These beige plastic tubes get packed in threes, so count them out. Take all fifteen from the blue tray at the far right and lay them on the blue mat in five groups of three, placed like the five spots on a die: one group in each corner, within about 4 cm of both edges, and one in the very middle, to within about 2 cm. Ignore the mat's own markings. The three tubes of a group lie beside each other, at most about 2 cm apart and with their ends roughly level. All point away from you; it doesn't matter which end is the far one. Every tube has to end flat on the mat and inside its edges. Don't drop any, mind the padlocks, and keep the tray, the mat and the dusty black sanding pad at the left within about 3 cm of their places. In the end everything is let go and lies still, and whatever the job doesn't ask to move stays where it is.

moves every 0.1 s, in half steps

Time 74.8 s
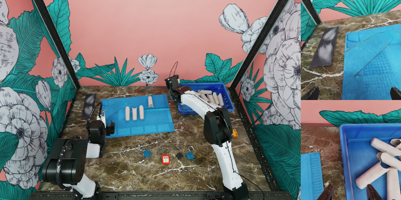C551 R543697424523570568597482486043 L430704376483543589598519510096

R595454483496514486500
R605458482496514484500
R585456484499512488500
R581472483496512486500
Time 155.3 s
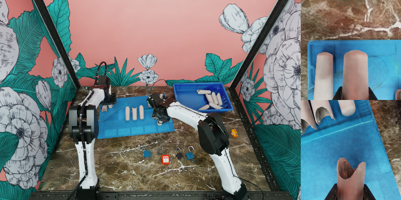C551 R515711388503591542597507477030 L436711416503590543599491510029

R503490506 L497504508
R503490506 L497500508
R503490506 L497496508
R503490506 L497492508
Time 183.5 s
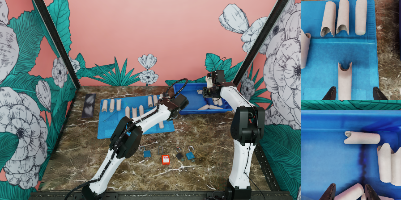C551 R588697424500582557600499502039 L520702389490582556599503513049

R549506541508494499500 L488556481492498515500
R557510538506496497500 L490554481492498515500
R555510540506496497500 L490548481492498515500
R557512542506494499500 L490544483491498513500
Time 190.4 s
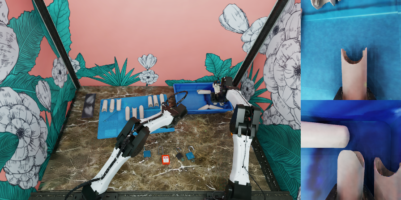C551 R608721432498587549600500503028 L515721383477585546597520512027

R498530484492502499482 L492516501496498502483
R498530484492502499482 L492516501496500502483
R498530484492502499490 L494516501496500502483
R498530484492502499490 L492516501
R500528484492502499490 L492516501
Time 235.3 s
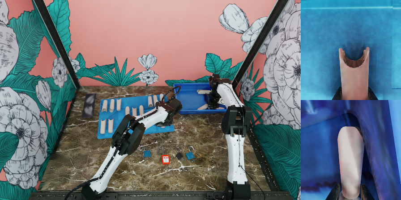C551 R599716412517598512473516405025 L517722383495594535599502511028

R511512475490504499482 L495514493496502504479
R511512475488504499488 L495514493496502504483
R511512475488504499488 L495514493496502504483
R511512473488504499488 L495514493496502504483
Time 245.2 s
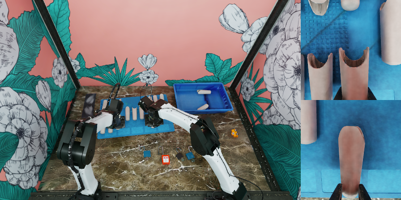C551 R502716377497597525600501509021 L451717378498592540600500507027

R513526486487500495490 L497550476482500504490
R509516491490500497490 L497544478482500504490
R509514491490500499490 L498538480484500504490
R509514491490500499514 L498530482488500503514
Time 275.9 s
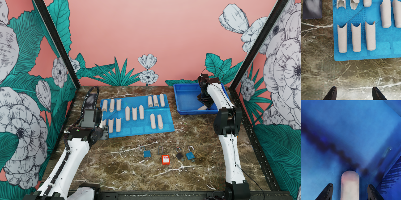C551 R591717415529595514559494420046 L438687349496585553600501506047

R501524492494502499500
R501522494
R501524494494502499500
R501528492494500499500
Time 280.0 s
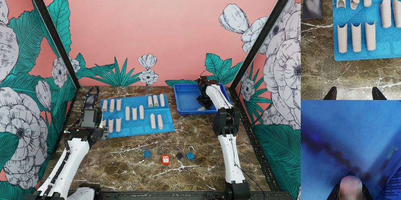C551 R591721414529595511559491420026 L438687349496585553600501506047

R501396510520496500490
R500352514528490501490
R498356516528492501490
R475334513529478503490
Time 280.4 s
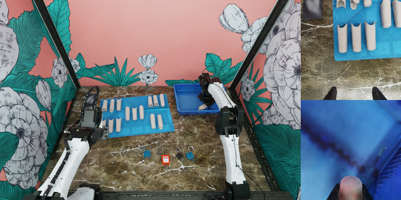C551 R591711414529594517561496421026 L438687349496585553600501506047

R453330507527464503490
R429358496518458502490
R406378491515456504490
R396398486511456507490
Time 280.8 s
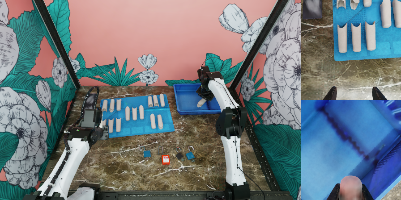C551 R583698414526593526573499432026 L438687349496585553600501506047

R420420487509466507490
R424426487511468507490
R422422487513468509490
R410420484513466509490
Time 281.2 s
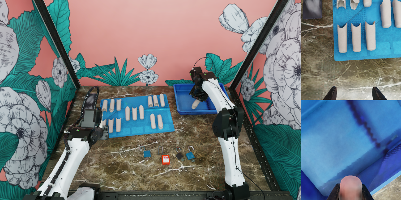C551 R572696411522594527582496444026 L438687349496585553600501506047

R421422493515472510490
R414428490515470510490
R414430486517468512490
R407430482519466512490
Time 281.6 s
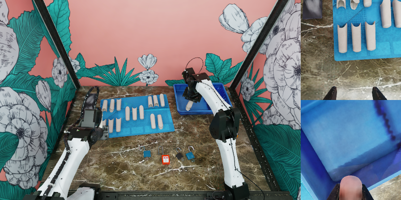C551 R560696408518594528589496455026 L438687349496585553600501506047

R422428489520472514490
R415428496524470515490
R413434494524468515490
R404438487522466514490
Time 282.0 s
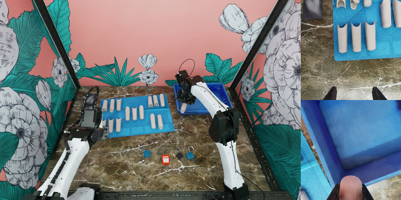C551 R550695404513594532595498468026 L438687349496585553600501506047

R415434494522472514490
R411436494524470515490
R412444490522468516490
R406448485522464516490
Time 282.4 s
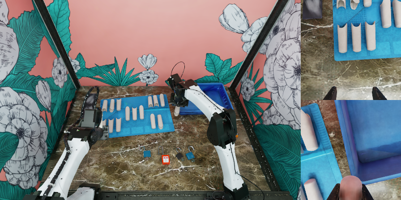C551 R538697401508593535598499481026 L438687349496585553600501506047

R419440493522470518490
R421456493522470518490
R429468494522468518490
R431480492520468518490
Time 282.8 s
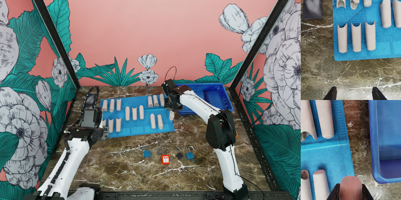C551 R530702396502593536600500494026 L438687349496585553600501506047

R438464501520474518490
R449462510518478518490
R461460514516482516490
R473472511512484513490
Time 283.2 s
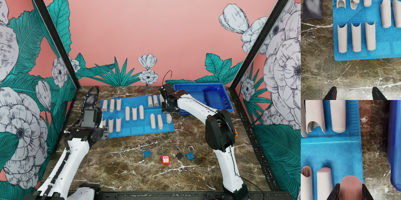C551 R526707395498593537600501502026 L438687349496585553600501506047

R477474507509484511490
R477476509509486511490
R479478506507488511490
R479480508507492511490
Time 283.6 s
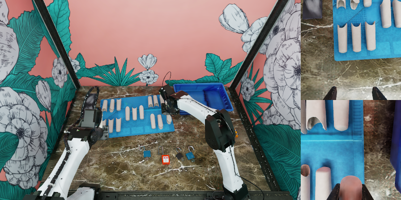C551 R525708395497593537600501506026 L438687349496585553600501506047

R481482506505492511490
R483488506505494509490
R482492504503494510490
R483490506503494510490
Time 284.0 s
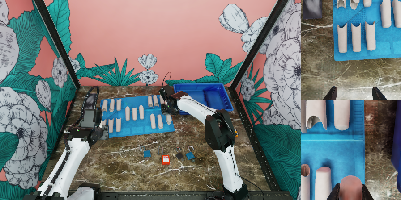C551 R525709395497593537600501507026 L438687349496585553600501506047

R483488506505494509490
R483488506505494509490
R483488506505494509490
R483486508505494509490
R483484508505494509490
R483484506505494509490
R483484506505496509490
R483484506505496509490
R483484506505496509490
R483484508505496509490
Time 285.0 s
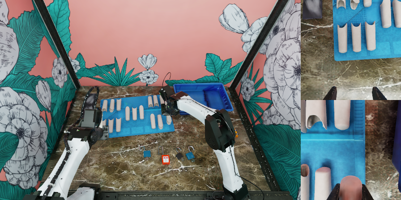C551 R525709395496593537600501507026 L438687349496585553600501506047

R483484508505496509490
R485484506503496508490
R487486506503496508490
R487486506503496508490
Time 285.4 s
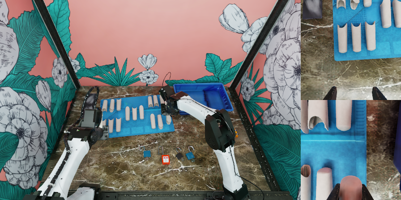C551 R525709395496593537600502507026 L438687349496585553600501506047

R489486505503496506490
R489486505503496506490
R489486505505496506490
R489486505503496506490
R489486505503496506490
R489486505505496506490
R489486505505496506490
R489484505503496506490
R489486505503496506490
R489486505503496506490
R485496506503494506490
R481506508502492504490
R481524506500490502490
R479540506498490500490
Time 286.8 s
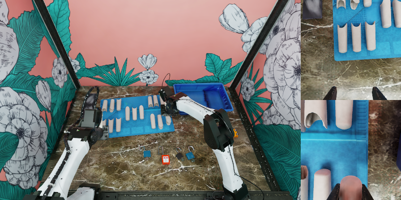C551 R525713395496593536600501509026 L438687349496585553600501506047

R478536504498492502490
R480526504500492502490
R480512504500494504490
R480508502500494504490
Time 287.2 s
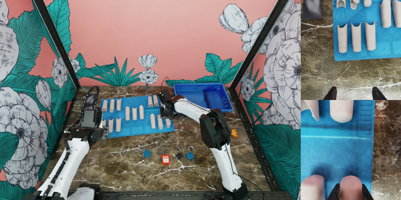C551 R525719395498594533600499510026 L438687349496585553600501506047

R482510500500494504490
R484512500500494504490
R482504502500494504490
R482504502500494504490
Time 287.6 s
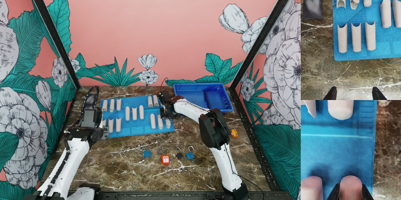C551 R525721395498595532599498510026 L438687349496585553600501506047

R482504502500494504514
R482504502500494504508
R482502502500494504506
R484498502503496506500
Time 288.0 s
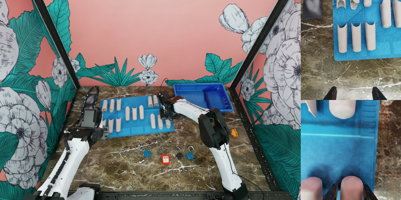C551 R524721395498595532599498511033 L438687349496585553600501506047

R486498504
R488498501
R488498501
R487468508507498507500
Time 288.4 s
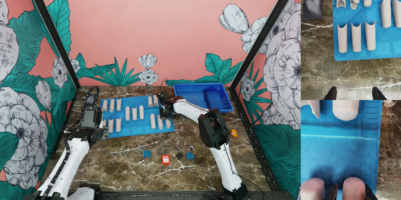C551 R524721395497595532599499511033 L438687349496585553600501506047

R487438512511498511500
R488394517517498512500
R489352523522498514500
R488356521522500514507
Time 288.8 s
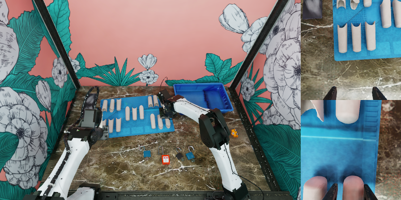C551 R523717396496594534599500512035 L438687349496585553600501506047

R500328514524498513507
R516322496521498510500
R519354492515498506506
R531376474517500506506
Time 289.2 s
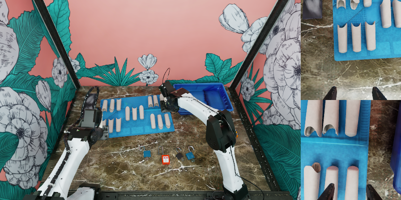C551 R523701396492591540599502514043 L438687349496585553600501506047

R543398455517500504500
R555414435514500502500
R555416439519500504505
R552418446523500507505
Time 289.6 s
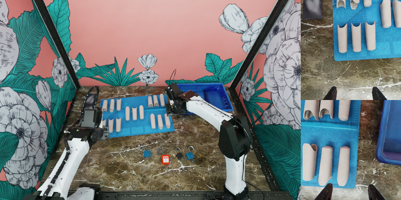C551 R531695385493591540599501515048 L438687349496585553600501506047

R552428444525500507500
R550434444525500505500
R548438446525500505500
R543442455525500505500
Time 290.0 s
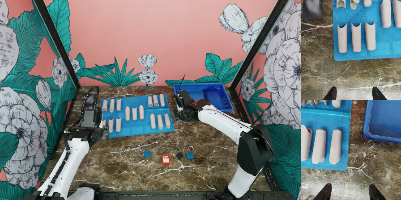C551 R539691373492589544599501516050 L438687349496585553600501506047

R531448474521502506500
R526456481519502506500
R522464483517502504500
R526472477514502502500
